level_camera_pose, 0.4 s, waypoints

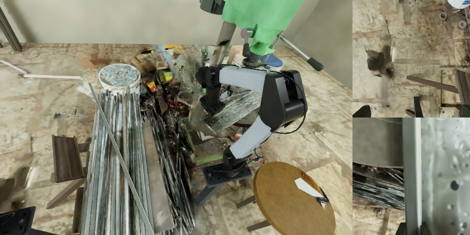R 245 544 523, 27 95 13, 59 -5 -81, 15. L -586 336 310, -12 89 44, 96 -1 28, 92. Camera 569, 10 75 65, 99 -14 0
R561636381527595513559495419015 L354584327488589544596499528092

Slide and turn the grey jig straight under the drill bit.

R558636389527595514548499412000
